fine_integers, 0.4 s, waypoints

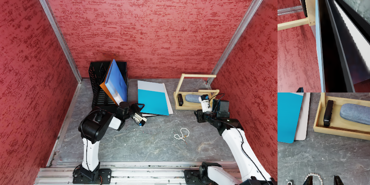R 308 -299 196, 67 12 -73, 16 -99 -1, 27. L 415 33 79, 61 -73 -30, -6 34 -94, 47. Camera -110 66 895, 63 -1 -78, 0 -100 2
30814,-29851,19553,-28481,-2304,-11267,2677,41493,3305,7901,-5621,21269,-14613,4651

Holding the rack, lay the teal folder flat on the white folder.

30809,-29850,19560,-28476,-2327,-11292,2642,41958,2008,7778,-6752,24547,-11096,8473
